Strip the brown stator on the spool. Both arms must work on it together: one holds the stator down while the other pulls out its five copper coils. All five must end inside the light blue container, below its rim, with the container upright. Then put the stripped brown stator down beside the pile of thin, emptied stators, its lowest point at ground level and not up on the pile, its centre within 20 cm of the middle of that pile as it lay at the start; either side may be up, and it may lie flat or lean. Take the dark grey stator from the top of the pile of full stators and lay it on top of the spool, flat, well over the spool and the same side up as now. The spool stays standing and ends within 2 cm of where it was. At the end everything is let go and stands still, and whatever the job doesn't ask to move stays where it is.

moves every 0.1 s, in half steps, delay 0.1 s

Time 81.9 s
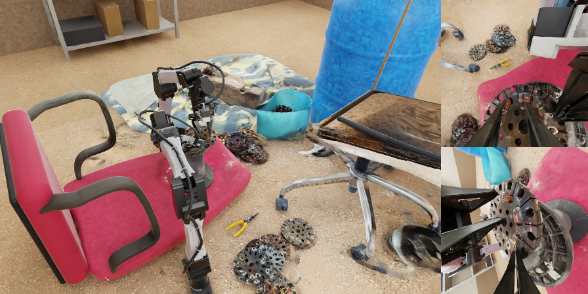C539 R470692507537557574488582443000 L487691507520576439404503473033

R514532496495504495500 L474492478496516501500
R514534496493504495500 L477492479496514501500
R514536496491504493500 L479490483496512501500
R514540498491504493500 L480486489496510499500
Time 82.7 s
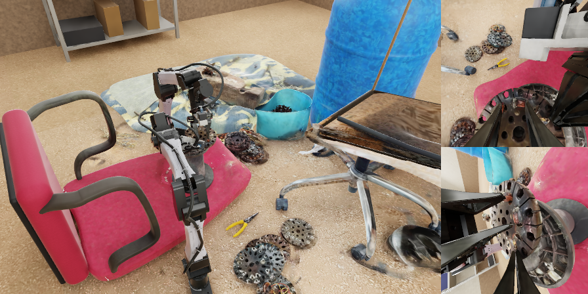C539 R470692507537554575488583446000 L486692504517577439403503477033

R510538496489502494500 L485484492494508499500
R512538496489502494500 L485484492494508499500
R512538496489502494500 L485484492494508499500
R512538496489502494500 L485484494496506501500
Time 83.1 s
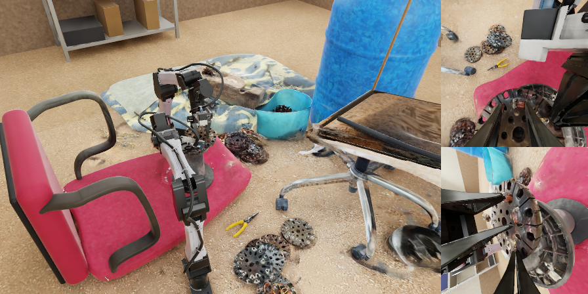C539 R470692507537554576487583446000 L485692504517577438403503478033

R510538496487502494500 L489486496496504501500
R510538496487502494500 L494486499
R510538498489502494500 L496494501
R510536498489502494500 L496494501
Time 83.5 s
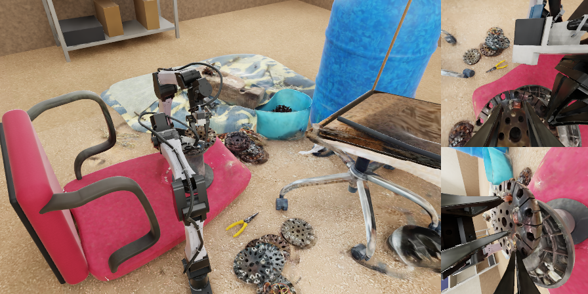C539 R470692507537554576487583446000 L484691503515576437402503479033

R510538496489502494500 L496494501
R510538496489502494500 L496494503
R510538496487502494500 L496494503
R512538496487502494500 L498494502
R512536498489502494500 L496494503
R510536498489502494500 L498494502
R510538496489502494500 L498494502
R510538496489502494500 L498494502
R510538496487502494500 L498494502
R512538496487502494500 L498494502
R510538498489502494500 L498494502
R508536499489502494500
R510538496489502494500
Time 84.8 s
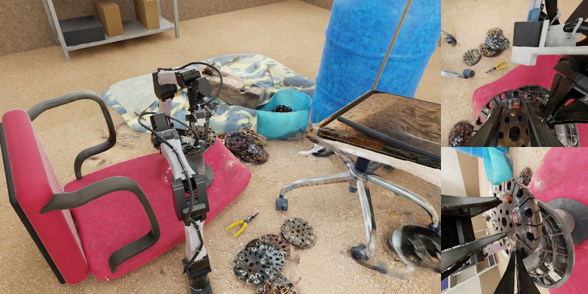C539 R470692507537554576487583446000 L484690503515575436402503480033

R512538498489502494500
R512538496487502494500
R510538496487502494500 L498506500500502500500
R510538496489502494500 L496512501500504500500
R508536499489502494500 L496516503
R510538498487502494500 L495520505502504500500
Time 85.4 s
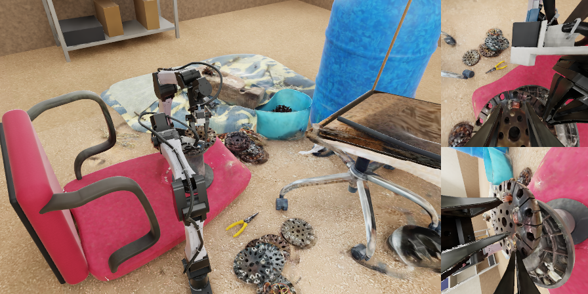C539 R470692507537554576487584446000 L484691503514576436402502481033

R512538498489502494500 L493514509500504500500
R510536498489502494500 L493506509
R510538496487502494500 L493504509
R510538496487502494500 L495506509
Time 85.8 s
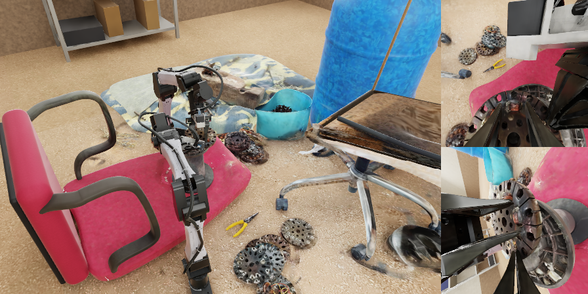C539 R470692507537554576487584446000 L483694503513576437402502483033

R510536498489502494500 L495510509
R510536498489502494500 L495512509
R510536498489502494500 L495514509
R510538498489502494500 L495520509
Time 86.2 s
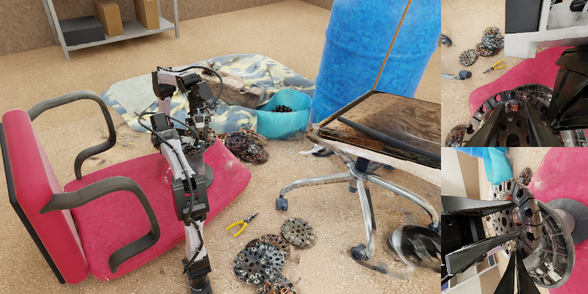C539 R470692507537554576487584446000 L483694503513575435401503483033

R510538498489502494500 L495524509
R510538496487502494500 L498528510
R510538496487502494500 L500500500500500500500
R510538498489502494500
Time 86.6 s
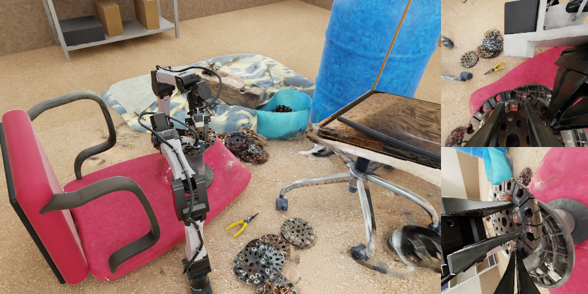C539 R470692507537554576487584446000 L483694503514574434401504483033

R510536498489502494500
R510538498489502494500 L504504499
R510538496487502494500 L504508499500500500466
R510538496487502494500 L504506499500500500466
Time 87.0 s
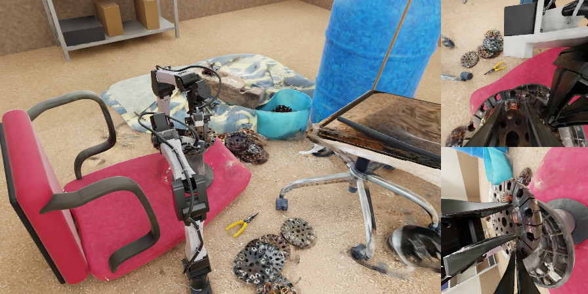C539 R470692507537554576487584446000 L483693503514573434402504483023

R510536498489502494500 L502510500502500502488
R508536499489502496500 L498512498
R510538498489502494500 L500512498
R510538498489502494500 L500512498
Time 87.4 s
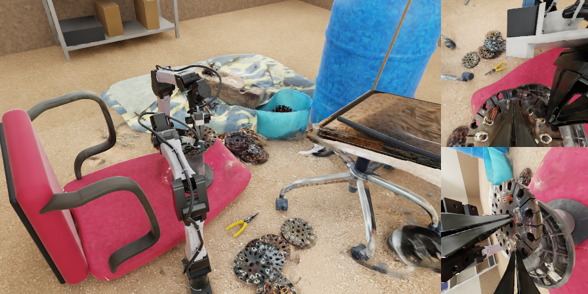C539 R470692507537554576488584446000 L483693503515573433402504483000

R510538496487502494500 L499502496
R510538496487502494500 L499494496
R508536499489502494500 L501480494
R508536499489502496500 L503470491
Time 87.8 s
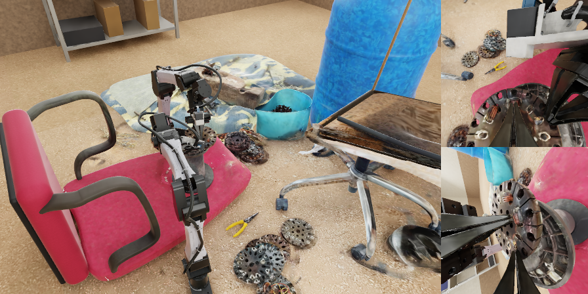C539 R470692507537554576488584446000 L483692503514574434402504483000

R510536498489502496500 L503480491
R510538498489502494500 L503494491
R508538499489502494500 L499506494
R510538496487502494500 L499508494
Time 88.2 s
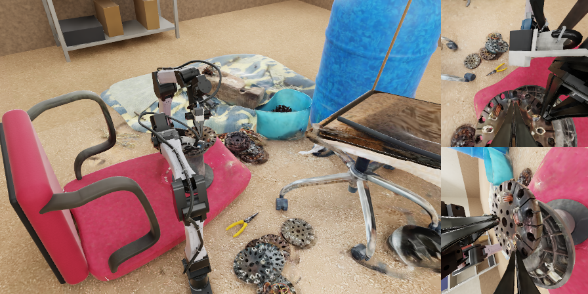C539 R470692507537554576488584447000 L483688503515573434402504483000

R510538498487502494500 L499508496
R510536498489502494500 L499506496
R508536499489502496500 L499508496
R510538498489502494500 L499506496
R510538498489502494500 L499508496
R510538498487502494500 L499508496
R510538498487502494500 L499508496
R510538498489502494500 L499508496
R508536499489502496500 L499508496
R508538499487502494500 L499508496
R510538498487502494500 L499508496
R510536498489502496500 L499508496
R508536499489502496500 L499508496
R508536499489500496500 L499508496
R508538499489500494500 L502506498
R508538497487500494500 L502506498
R508538497487500494500 L502506498
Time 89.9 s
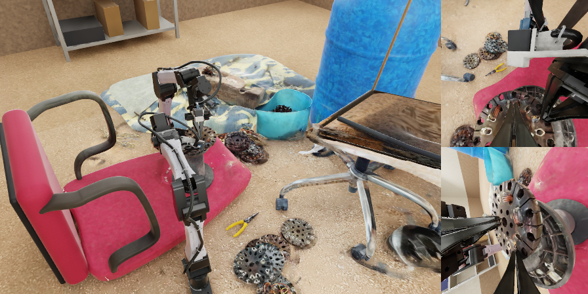C539 R470692507537554576488584447000 L483688502514574434401504483000

R508538497487500494500 L502504500
R508536499489500494500
R508536499489500494500 L502502500500498500528
R508538497487500494500 L502502500500498500528
R508538497487500494500 L502502500500498500517
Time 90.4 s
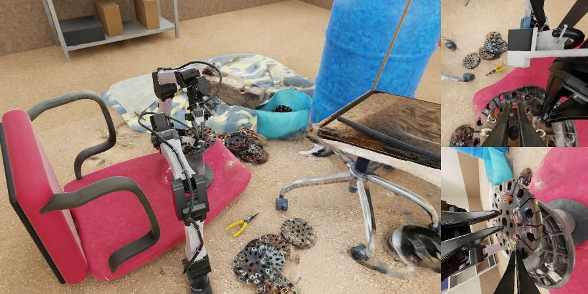C539 R470692507537554576488584447000 L483688502514574434401504483018

R508538497487500494500
R508538499487500494500
R508538499487500494500
R508536499489500496500 L500510502500500502500
R508536499489500496500 L499516506
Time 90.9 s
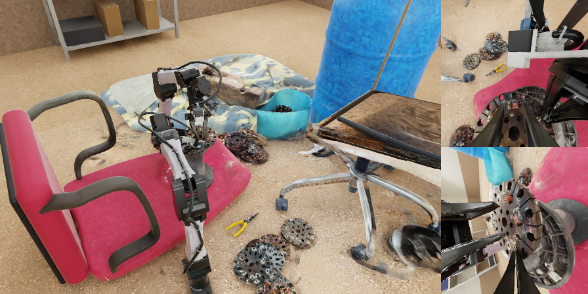C539 R470692507537554576488584447000 L483688502514573434401504484027

R508538497487500494500 L497514509503500504500
R508538497487500494500 L494506513
R508538497487500494500 L494500515500502502500
R508538499487500494500 L494498515
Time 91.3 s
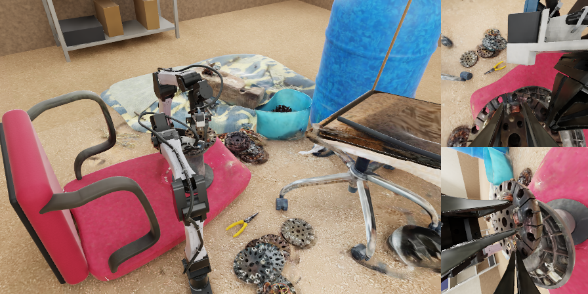C539 R470692507537554576488584447000 L484693502513575436401503484027

R508538499487500494500 L494494513
R508536499489500496500 L492500513
R508536499489500496500 L492502513
R508538497487500494500 L494500513
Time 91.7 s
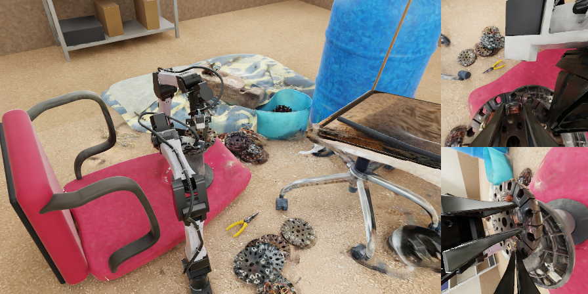C539 R470692507537554576488584447000 L483694502512576436401502484027

R508538497487500494500 L494504513
R508538497487500494500 L494508515
R508538499487500494500 L494514515
R508536499489500494500 L494518515
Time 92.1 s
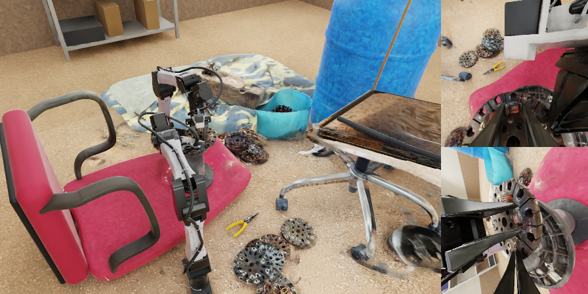C539 R470692507537554576488584447000 L483694502513574434401503484027

R508536499489500496500 L500500500500500500500
R508538497487500494500
R508538497487500494500
R508538497487500494500 L502500502
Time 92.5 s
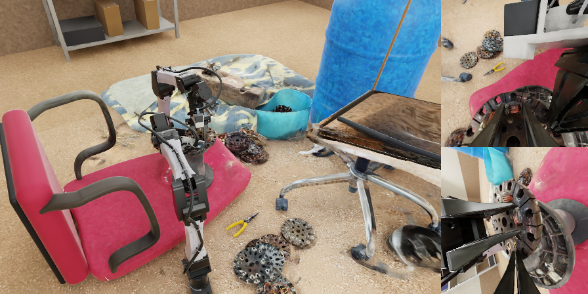C539 R470692507537554576488584447000 L483694502514573433401504484027

R508536499487500494500 L503498506
R508536499487500494500 L502498510
R508536499489500496500 L502498512
R508536499489500496500 L500498514
R508538497487500494500 L498502514
R508538497487500494500 L498504514
R508538497487500494500 L499504516
R508536499487500494500 L499504516
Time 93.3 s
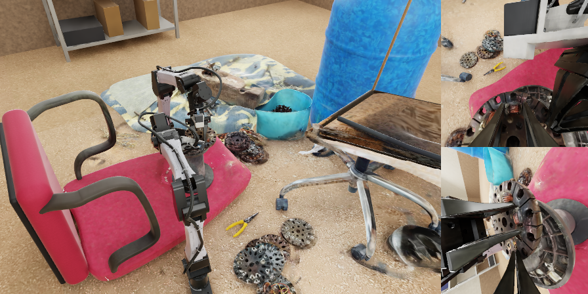C539 R470692507537554576488584447000 L483694502514573433401504484027

R508536499489500494500 L499504516
R508536499489500496500 L499504516
R508538497487500494500 L498504514
R508538497487500494500 L498504512
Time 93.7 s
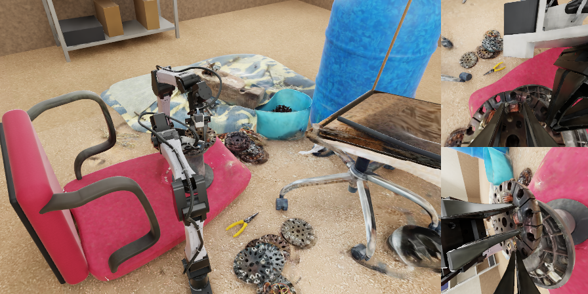C539 R470692507537554576488584447000 L483694502513573433401503484027

R508538497487500494500 L500504512
R508536499487500494500 L500506512
R508536499489500494500 L500504510
R508536499489500496500 L500504510
R508538497487500494500 L500504510
R508538497487500494500 L500504510
R508538497487500494500 L500504510
R508536499487500494500 L500504510
R508536499489500494500 L500504510
R508536499489500496500 L500504510
R508538497487500494500 L501504508
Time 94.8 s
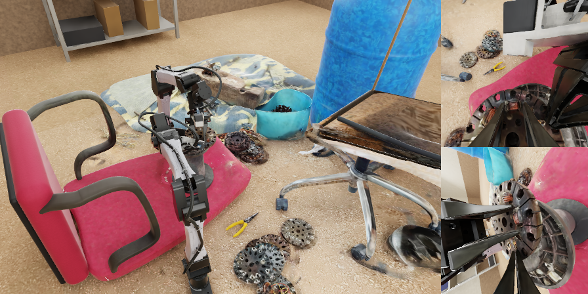C539 R470692507537554576488584447000 L483694503513573433401503484027

R508538497487500494500 L501504506
R508538497487500494500 L503504504
R508536499487500494500 L503504504
R508536499487500494500 L503504504500500500472
R508536499489500496500 L503504504500500500472
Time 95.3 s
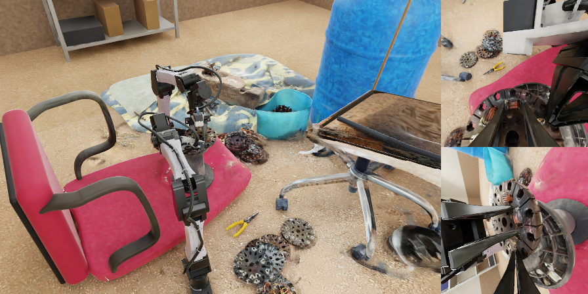C539 R470692507537554576488584447000 L483694504513573433401503484021

R508536499489500496500 L498506502502500500485
R508538497487500494500 L498506502502500500485
R508538497487500494500 L498506502502500500485
R508538497487500494500 L500496502
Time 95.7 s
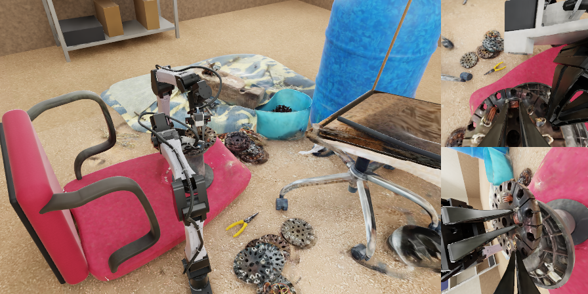C539 R470692507537554576488584447000 L483694504513573433401504484015

R508536499487500496500 L500486500
R508536499487500496500 L501468496
R506536499489500496500 L501454494
R506536499489500496500 L501456494
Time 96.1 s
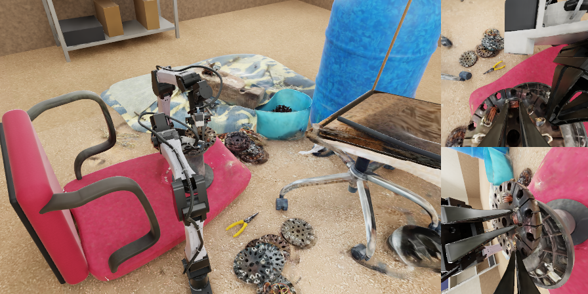C539 R470692507537554576488584447000 L483694504512575435401503485015

R508538497487500496500 L501460496493498495490
R508538497487500494500 L505474491493498495490
R506538497487500496500 L505480491495498495490
R506536499487500496500 L505480491495498495490
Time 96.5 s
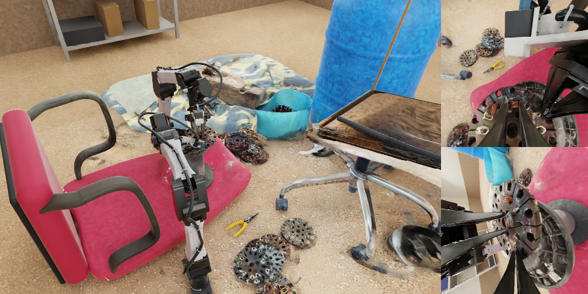C539 R470692507537554576488584447000 L482691504512575435401502485015

R506536499489500496500 L505480491495498495490
R506536499489500496500 L503480491495500497490
R506538499487500496500 L503480491493500497490
R508538497487500494500 L503486491
R508536499487500496500 L503492491
R506536499489500496500 L503492491
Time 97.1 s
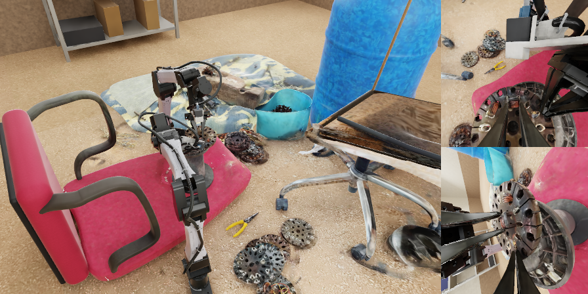C539 R470692507537554576488584447000 L482690505513575435401503484015

R506536499489500496500 L503492491
R506538497487500496500 L503492491
R508538497487500494500 L503492491
R508538499487500496500 L503492491
R506536499489500496500 L503492491
R506536499489500496500 L503492491
R508538497487500496500 L503492491
R508538497487500494500 L501496494
R508538497487500496500 L499500494
R506536499487500496500 L499502496
